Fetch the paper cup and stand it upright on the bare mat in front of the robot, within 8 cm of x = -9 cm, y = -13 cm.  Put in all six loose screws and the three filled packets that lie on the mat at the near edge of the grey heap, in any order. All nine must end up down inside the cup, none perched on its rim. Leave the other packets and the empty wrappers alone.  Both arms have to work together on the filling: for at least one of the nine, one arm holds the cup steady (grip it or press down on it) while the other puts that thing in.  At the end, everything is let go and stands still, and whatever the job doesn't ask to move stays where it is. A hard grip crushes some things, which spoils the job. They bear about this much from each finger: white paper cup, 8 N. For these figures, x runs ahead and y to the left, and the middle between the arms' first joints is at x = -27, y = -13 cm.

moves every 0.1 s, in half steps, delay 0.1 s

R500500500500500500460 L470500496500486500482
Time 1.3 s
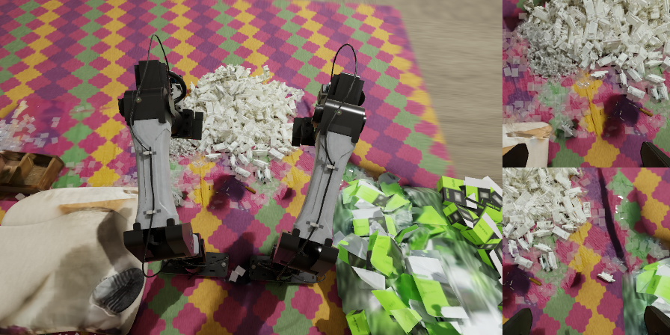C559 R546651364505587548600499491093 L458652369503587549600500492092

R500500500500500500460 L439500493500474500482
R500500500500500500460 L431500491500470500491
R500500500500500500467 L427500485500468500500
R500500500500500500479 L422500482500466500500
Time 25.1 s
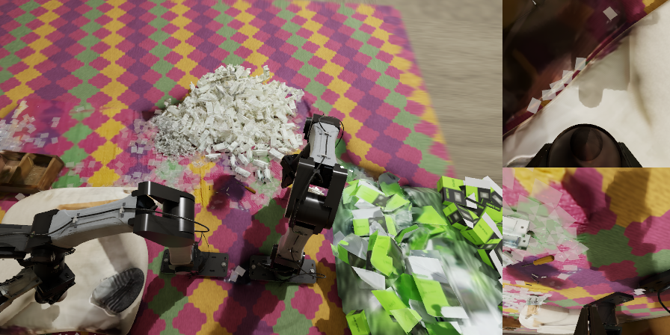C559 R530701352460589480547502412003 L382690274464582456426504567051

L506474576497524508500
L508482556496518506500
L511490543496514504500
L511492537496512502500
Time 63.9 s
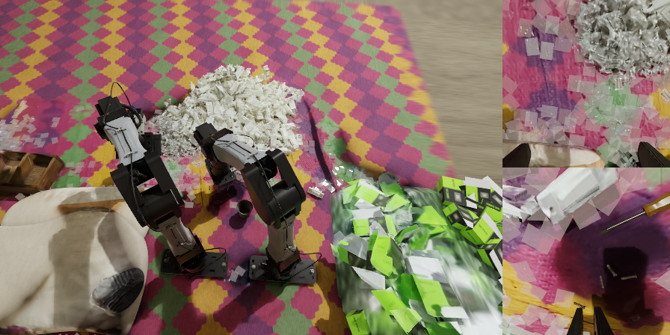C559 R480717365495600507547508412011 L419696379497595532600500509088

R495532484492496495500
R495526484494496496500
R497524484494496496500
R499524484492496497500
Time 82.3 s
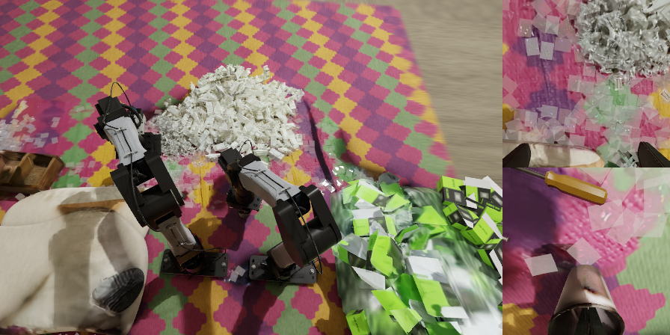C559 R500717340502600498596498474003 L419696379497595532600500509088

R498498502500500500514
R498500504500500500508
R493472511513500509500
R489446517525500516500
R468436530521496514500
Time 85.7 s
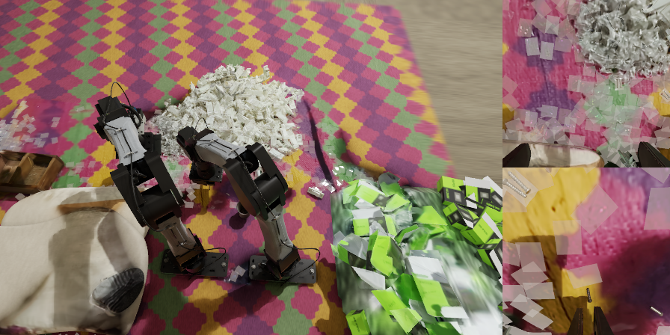C559 R469721364498600502600502492011 L419696379497595532600500509088

hold
hold
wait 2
R496502500500484498510
R492504501500468498510
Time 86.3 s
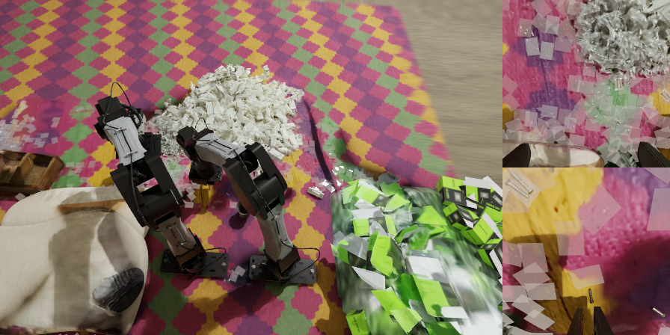C559 R468721364498600502600503493013 L419696379497595532600500509088

R496512498498470496506
R502518494496480494500
R503520492496490494500
R503516492496494496500
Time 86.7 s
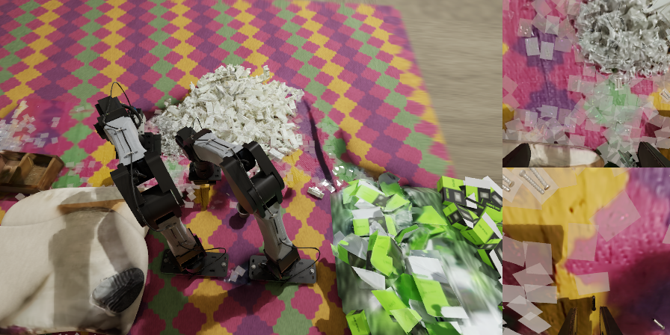C559 R467724365499600500600501505020 L419696379497595532600500509088

R503514492496496496500
R506516494496498494500
R505518492496498494500
R504512494
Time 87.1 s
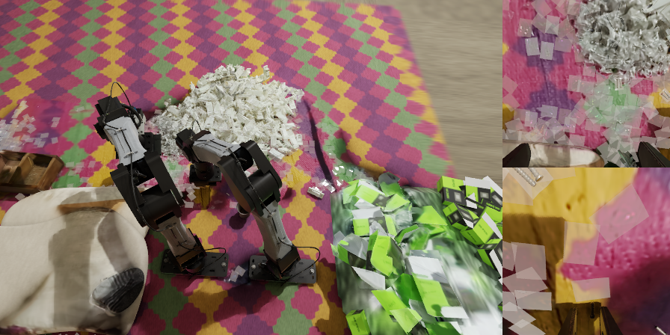C559 R468726364501600498600499506020 L419696379497595532600500509088

R504504496
R502504496
R502504496
R502504496
R502502496
R504502496
R504504496
R504504498
R504502498
R504502498
R504502498
hold
R502502498
R502502498500500500479
R502502498500500500479
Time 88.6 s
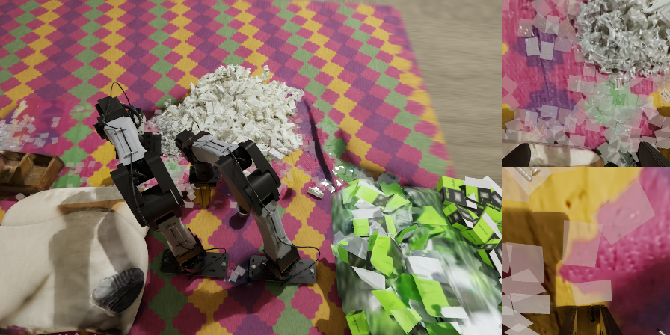C559 R467726364501600498600499507005 L419696379497595532600500509088

R506502498498502498495
R506502498
R504502500
R504502500
R498476506506502506497
R493450511513500511497
R512420495511492509497
R531390482509484507497
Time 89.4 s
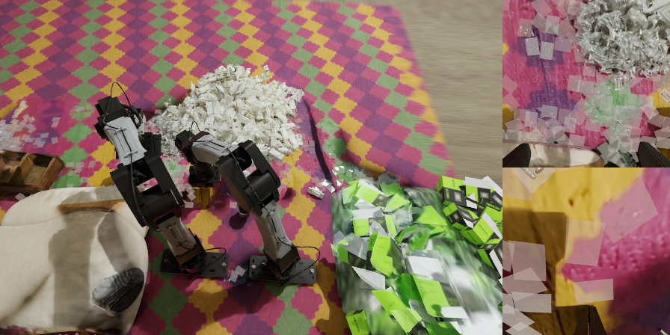C559 R468725363501600498600499508003 L419696379497595532600500509088

R546392470509478507497
R554412468509476507497
R556438468504478504497
R559452461502476502497
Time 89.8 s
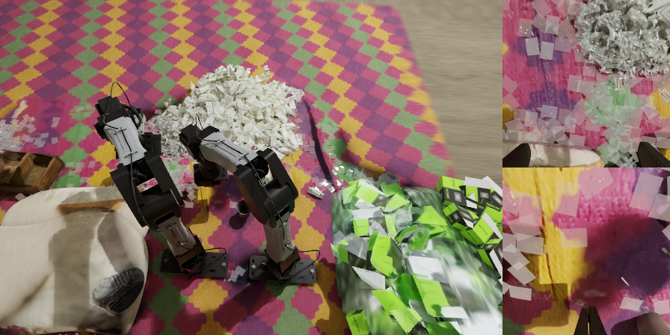C559 R476711357501600499598500518003 L419696379497595532600500509088

R561458459504474504497
R559460459504476504497
R561462459504476504497
R565470455502476504497
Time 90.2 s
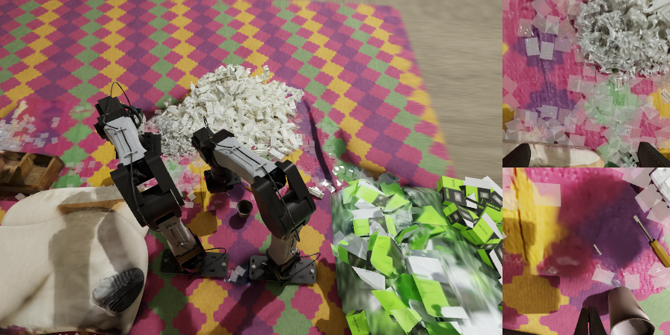C559 R484708351501600498596499528003 L419696379497595532600500509088

R563478457502476502497
R555494462504478504497
R548508466504480504497
R546516468502482502497
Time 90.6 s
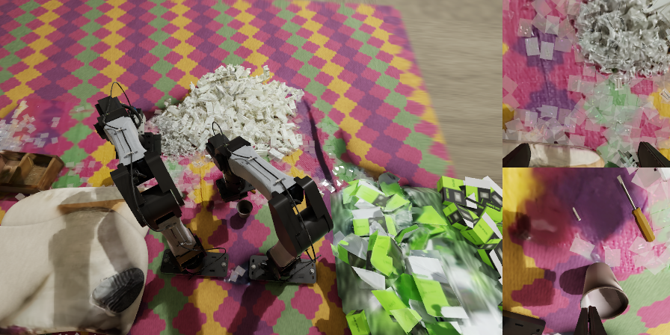C559 R494707343503600496592499538003 L419696379497595532600500509088

R531510482506486504497
R516512493506490506497
R506514502508494505497
R504514504506498504497
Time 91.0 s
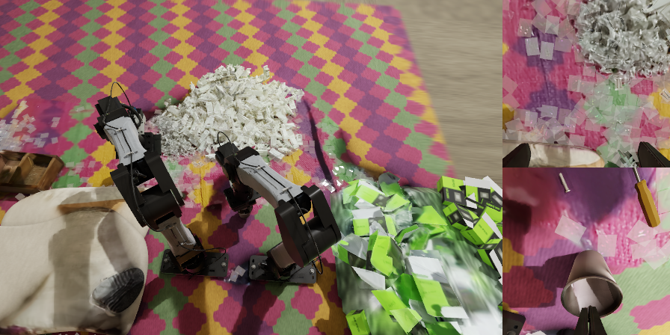C559 R499711339503600495590499544003 L419696379497595532600500509088

R504512502504500504497
R502510504504500504497
R502512504
R502512502
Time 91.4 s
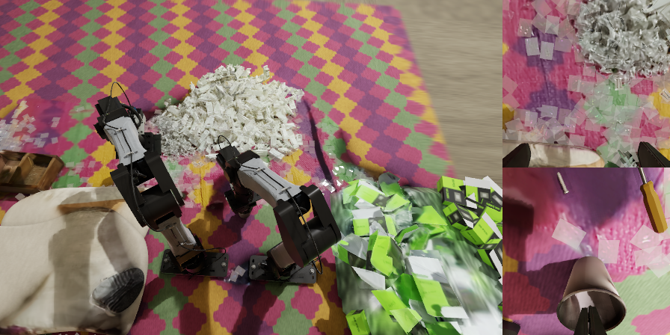C559 R499715339502600496589499545003 L419696379497595532600500509088

R502514500
R502510502
R502506502
hold
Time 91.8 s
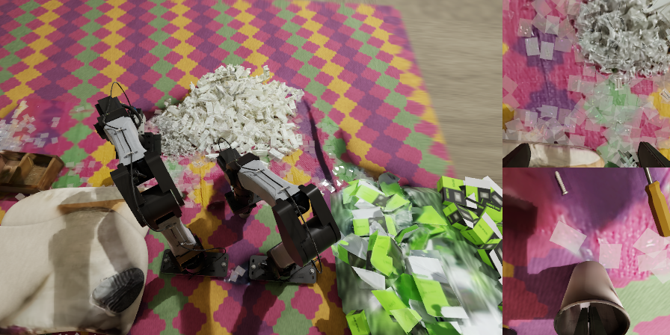C559 R499716339502600497589499545003 L419696379497595532600500509088

hold
hold
R498498502502502502514
R496498502502500502507
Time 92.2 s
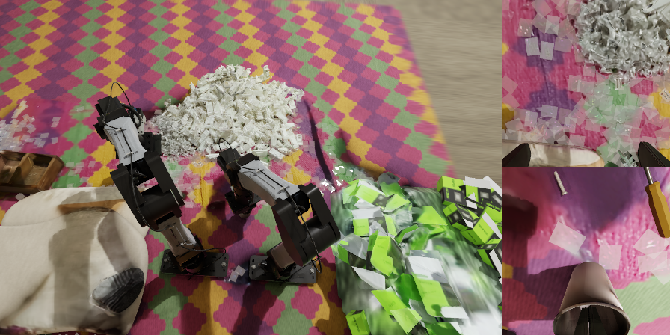C559 R499717339502600497589500545006 L419696379497595532600500509088

R493472509515500509500
R487444515527500518500
R472432534525488516500
R458434549515476509500
